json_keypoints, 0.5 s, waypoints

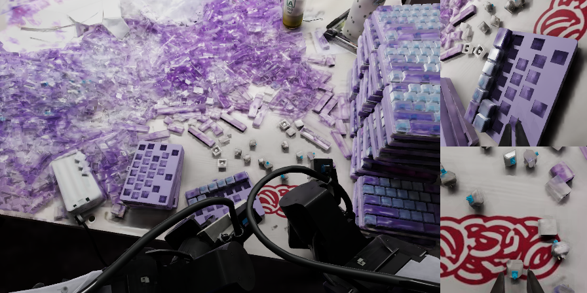R 238 -87 27, 60 5 -80, 11 -99 2, 17. L 187 90 49, 74 -7 -67, -51 -71 -49, 2. Camera 52 14 571, 49 14 -86, 16 -98 -7
{"right": {"points": [165.4, -92.9, 122.1, 235.9, -68.3, 26.3, 240.0, -105.5, 27.1]}, "left": {"points": [99.1, 98.0, 129.9, 181.8, 82.3, 43.6, 193.1, 98.0, 54.4]}}

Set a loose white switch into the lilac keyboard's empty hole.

{"right": {"points": [166.0, -92.7, 121.2, 236.7, -71.1, 25.3, 240.2, -102.9, 26.1]}, "left": {"points": [99.2, 98.2, 130.5, 181.7, 82.2, 44.2, 192.8, 97.7, 54.7]}}
